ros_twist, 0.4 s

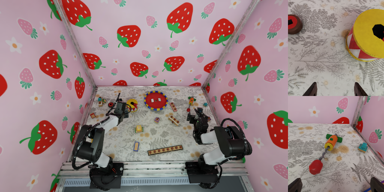R 358 -347 104, 93 -27 -26, -24 -96 14, 93. L 382 237 86, 64 3 -77, 11 -99 5, 51. Camera -114 86 904, 63 -2 -78, -2 -100 2

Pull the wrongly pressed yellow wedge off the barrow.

right_twist: {linear: {x: 0.000, y: 0.000, z: 0.000}, angular: {x: 0.00, y: 0.00, z: 0.00}}
right_gripper: {position: 0.093}
left_twist: {linear: {x: -0.050, y: -0.107, z: 0.008}, angular: {x: -0.10, y: 0.45, z: -0.08}}
left_gripper: {position: 0.050}
